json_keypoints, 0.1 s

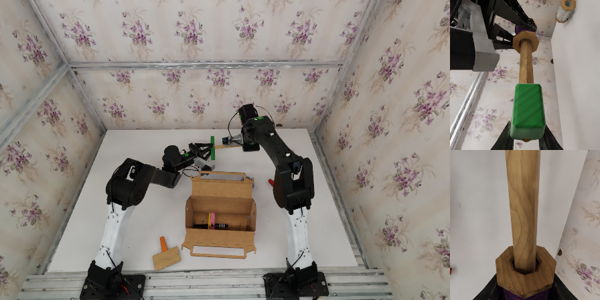R 519 -175 145, 47 -3 -88, 88 7 46, 42. L 511 -10 128, 50 -86 6, -4 -9 -100, 26. Camera -141 -57 885, 65 -1 -76, -1 -100 1
{"right": {"points": [462.9, -171.9, 251.5, 491.5, -177.6, 131.1, 546.0, -173.2, 159.6]}, "left": {"points": [451.0, 93.2, 120.6, 510.5, -12.4, 105.0, 512.3, -8.1, 150.6]}}

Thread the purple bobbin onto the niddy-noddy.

{"right": {"points": [464.5, -157.5, 250.6, 511.3, -160.9, 139.7, 528.9, -159.3, 148.9]}, "left": {"points": [451.1, 93.3, 120.8, 511.2, -11.1, 118.1, 511.9, -9.3, 138.0]}}
